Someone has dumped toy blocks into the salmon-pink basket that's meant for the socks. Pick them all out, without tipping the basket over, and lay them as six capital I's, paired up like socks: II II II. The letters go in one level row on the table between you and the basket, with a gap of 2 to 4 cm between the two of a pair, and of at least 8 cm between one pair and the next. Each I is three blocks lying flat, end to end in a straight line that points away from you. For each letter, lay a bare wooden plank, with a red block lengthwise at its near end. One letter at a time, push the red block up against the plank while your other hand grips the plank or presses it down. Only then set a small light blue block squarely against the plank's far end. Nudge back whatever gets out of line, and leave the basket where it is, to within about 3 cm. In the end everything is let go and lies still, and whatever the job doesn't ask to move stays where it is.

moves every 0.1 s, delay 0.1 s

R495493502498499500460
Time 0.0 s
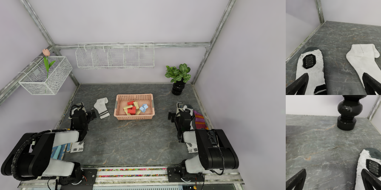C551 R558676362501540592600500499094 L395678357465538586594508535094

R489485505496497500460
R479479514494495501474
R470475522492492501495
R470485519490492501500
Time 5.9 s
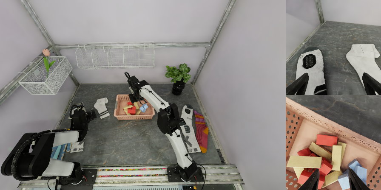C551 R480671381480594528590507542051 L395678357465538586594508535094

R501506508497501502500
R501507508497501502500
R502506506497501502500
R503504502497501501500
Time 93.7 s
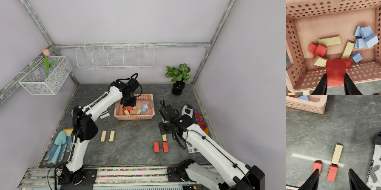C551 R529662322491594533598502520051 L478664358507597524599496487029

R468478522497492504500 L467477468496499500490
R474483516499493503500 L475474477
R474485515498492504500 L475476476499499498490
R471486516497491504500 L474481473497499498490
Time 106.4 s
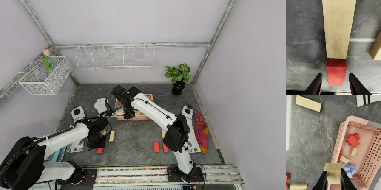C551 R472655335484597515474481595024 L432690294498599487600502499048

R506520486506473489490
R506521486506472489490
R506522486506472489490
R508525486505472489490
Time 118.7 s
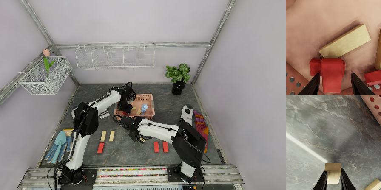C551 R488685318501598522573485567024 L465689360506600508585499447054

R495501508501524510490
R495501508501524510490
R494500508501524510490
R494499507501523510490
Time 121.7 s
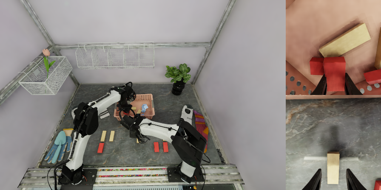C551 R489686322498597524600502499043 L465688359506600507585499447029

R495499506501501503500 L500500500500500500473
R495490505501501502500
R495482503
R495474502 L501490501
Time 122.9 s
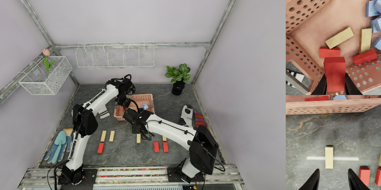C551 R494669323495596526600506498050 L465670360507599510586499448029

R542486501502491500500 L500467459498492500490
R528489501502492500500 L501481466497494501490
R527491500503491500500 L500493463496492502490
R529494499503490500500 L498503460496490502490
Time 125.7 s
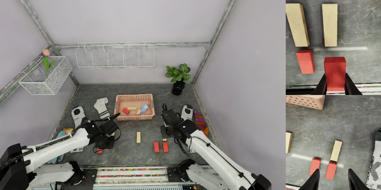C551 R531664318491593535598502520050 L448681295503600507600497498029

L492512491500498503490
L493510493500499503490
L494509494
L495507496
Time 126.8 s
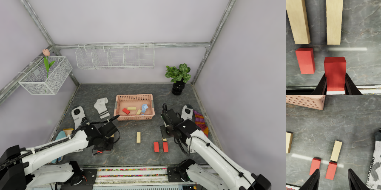C551 R531664318490593535598503520050 L447683293503600507600497500029

L496505497
L497504498
L497504498
L497504498
L497504498
L497504498
L497504498
L497504497
L497504497
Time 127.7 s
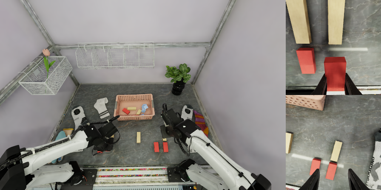C551 R531663318490593535598503520050 L447684293502600508600498500029

L498503498
L499503499
L499502499
L499502499
L499502499
L499502499
L499502499
L499502499
hold
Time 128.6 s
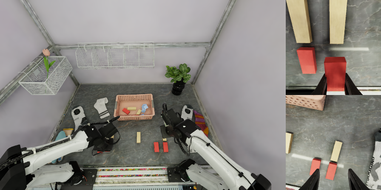C551 R531663318490593535598503520050 L446684292501600507600499500028

hold
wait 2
R494495505500496500500 L502509500500502500490
R488491511499492499500 L503519500499503501490
R479486519498485499500 L503523501499503501490
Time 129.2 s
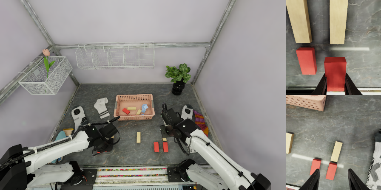C551 R530663319490593535598503522050 L446686292500600506600500500028

R474484523497481498500 L504521502
R481490515497484498500 L505512504502502498490
R480492515497483498500 L506504505502502497490
R479493515497481498500 L505500504502502498490
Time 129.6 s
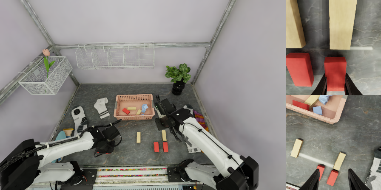C551 R523657327486593533593502535050 L446692291498600504600502499028

R480494515497483498500 L504499503
R478495518497481499500 L502499502
R476497518497479499500
R479498515497482499500
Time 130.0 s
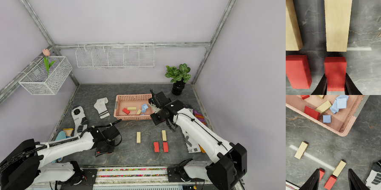C551 R516654334482594530586501550050 L446692292500600506600500499028

R477500517497481499500
R475501518497479499500
R478501515497482500500
R477505517497480500500
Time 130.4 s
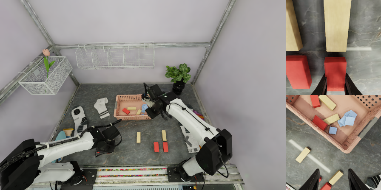C551 R509653341478594526577501563050 L446693292500600506600500498028

R476507517497479500500
R479506515498482500500
R477510515498480501500
R476512516497478501500
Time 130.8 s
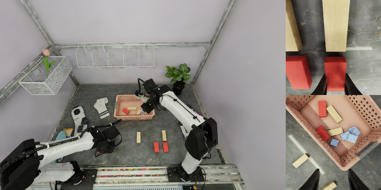C551 R500653350472594522563501577050 L446693292500600506600501497028

R479509514498482501500
R478514515498481501500
R477518514498479501500
R479514512498482502500
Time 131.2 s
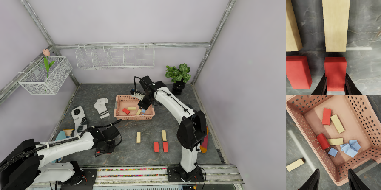C551 R494656357468593518549500587050 L446693292500600506600501497028

R478520513498480502500
R478523512498478502500
R481518510498482503500
R481523509498481503500
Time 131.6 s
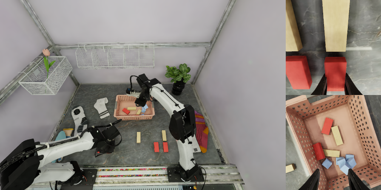C551 R487660364463592514532498595050 L446693292500600506600501497028

R483524506497481503500
R483520507498483503500
R485522504498484503500
R488521500497486502500
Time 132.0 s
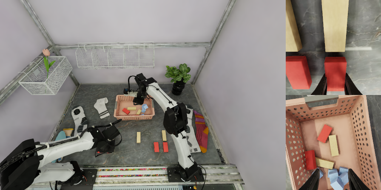C551 R482664369459591511518496598050 L447692292500600506600500497028

R489519499497487502500
R490518498497489502500
R494515494495492501500
R495515493495494501500
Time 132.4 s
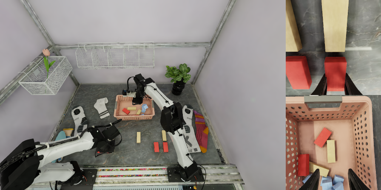C551 R479668372456590508506494600050 L447692292500600506600500497028

R495514495495494501500
R495515495495494501500
R495517496496494501500
R496518494495494501500
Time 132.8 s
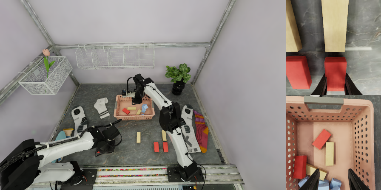C551 R477670373455589507501493600050 L447692292500600506600500497028

R497516493495495501500
R497513493495496501500
R498511492495497501500
R498510492495498501500
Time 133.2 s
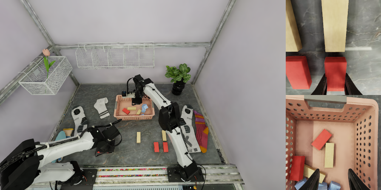C551 R477672374455589505498493600050 L447692292500600506600500497028

R498509492495499501500
R498510492494499501500
R499510492494499501500
R499510492494499500500
R499510492495499500500
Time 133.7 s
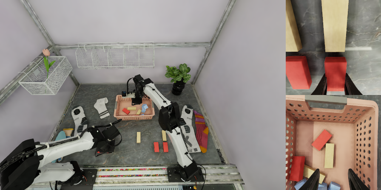C551 R477672374454589505497493600050 L447692292500600506600500497028

R499510492495499500500
R499511492494499500500
R499511492494499500500
R499511492494499500500
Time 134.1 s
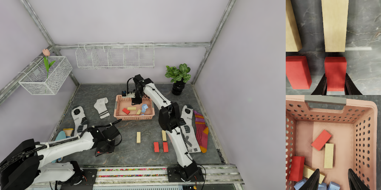C551 R477671374454589505497493600050 L447692292500600506600500497028

R500511491494499500500
R500511491494499500500
R500510492495499500500
R500510493495499500500
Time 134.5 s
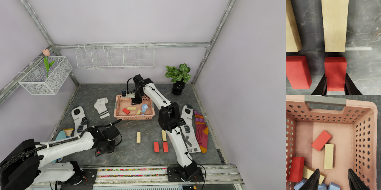C551 R476672374453588505497493600050 L447692292500600506600500497028

R500510493495499500500
R500510493495499499500
R500509493495499499500
R500508493496499500500
R500507493496499500500
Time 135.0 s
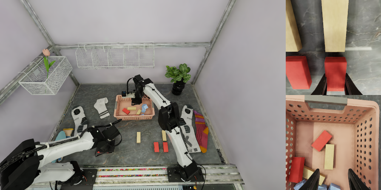C551 R476672374453588504497494600050 L447692292500600506600500497028

R500507493496499500500
R501506492496500500500
R501506493496500500500
R501506492496500500500
R500504494497500500500
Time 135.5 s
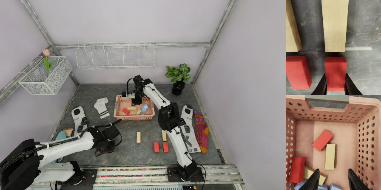C551 R476673373454589503497495600050 L447692292500600506600500497028

R500504493497500500500
R500503494497500500500
R500503494497500500500
R500503494497500500500
R500502494497499500500
R500502494497500500500 L500500500500500500521
R500502494497500500500 L500500500500500500521
R500502494 L500500500500500500518
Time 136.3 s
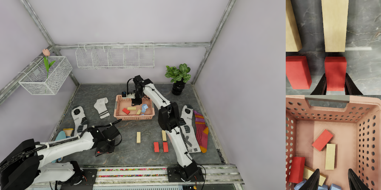C551 R476673373454589503497495600050 L447692292500600506600500497038

R500502494497500500500
R500503494497500500500
R500503494497500500500
R499513494495501499500 L501492500
R499523494494503498500 L501484500
R497535494493504497500 L501477500
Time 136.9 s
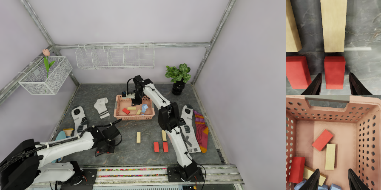C551 R476673373454589503497495600050 L447692292500600506600500497048

R496547494492505497500 L498474498
R495550494493505497500 L495473496
R495547496495504497500 L493473494
R492536498497503498500 L489470503503503499500
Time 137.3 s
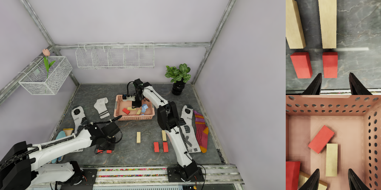C551 R476684373456590500500500600050 L449684294502600508600498497048

R490527500 L485467512507505497500
R491520498 L486474512507505497500
R494515496 L483474517510507498500
R496510496 L482475520513509499500
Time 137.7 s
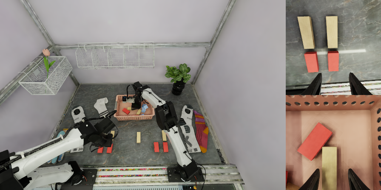C551 R475690374456590501502500600050 L446675297506599514600495495048

R496507496 L481474523514509498500
R496506495 L481470525517510498500
R496506495 L482471523517510499500
R497506495 L485474521516509500500
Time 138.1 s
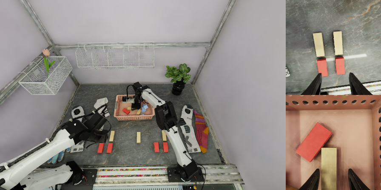C551 R475691374456590501502500600050 L441669303509597524599493490048

R497506495 L487478519515508501500
R497507495 L489481517513507502500
R497506495 L490484515512506502500
R497507494 L493486513510505501500
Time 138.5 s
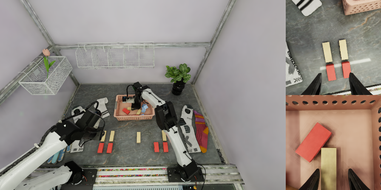C551 R475691374456590501502500600050 L435664308509593536598497482048

R497507494 L496492510506503500500
R497507494 L499497507503502500500
R497507494 L500501505
R497507494 L501504504501501500500
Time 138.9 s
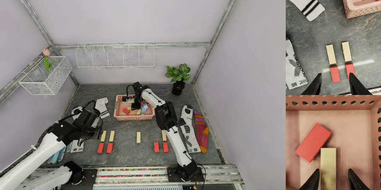C551 R475691375456590501502500600050 L433663309509592538598499479048

R497507494498500498500 L500507503500501501500
R497507494 L500508502
R497507494498500498500 L500507502
R497507494497500498500 L500505502
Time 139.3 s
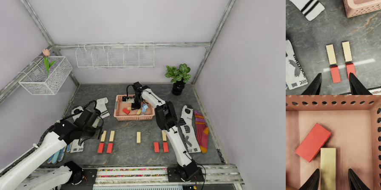C551 R475691375456590501502500600050 L433664309508592537598500479048

R497507493497500498500 L500504502
R498507494 L500504502
R500507493497500498500 L500504501
R500506494497501498500 L500504501
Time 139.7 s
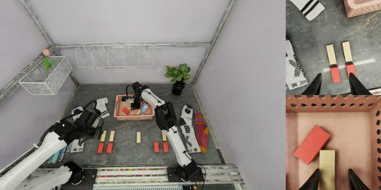C551 R474691375455589502502499600050 L433664309508592537598500479048

R500506494 L500504501
R500506494 L500504501
R500506494 L500504501
R500506494 L500503501
R500506494 L500501502
R500506494
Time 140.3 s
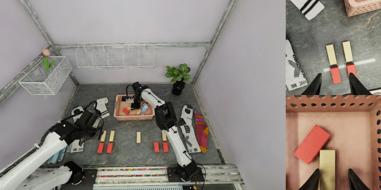C551 R474691375455590501502499600050 L433665309508592537598500478048

R500506494
R500506494
R500506494
R500506494
